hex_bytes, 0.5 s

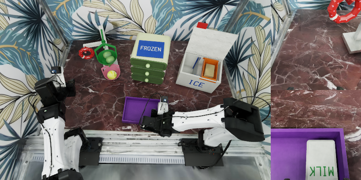R 120 779 292, 7 70 71, 99 1 -11, 56. L -348 634 398, -7 48 87, 100 2 7, 45. Camera 844, -2 88 48, 100 2 0

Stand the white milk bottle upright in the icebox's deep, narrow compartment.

71A80B8E37DC7F67DF5FA8008008008008008007DA
